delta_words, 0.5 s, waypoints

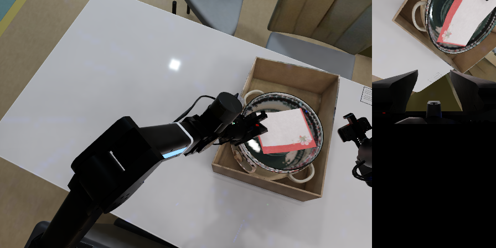R 374 613 164, 13 93 34, -47 -24 85, 59. L 205 726 244, 84 53 11, -52 85 -11, 22. Camera 919, 0 94 34, 100 0 0

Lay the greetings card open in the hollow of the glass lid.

R right 0 tipaway 0 open 1 L left 13 down 19 tipnear 1 tipleft 17 open 3
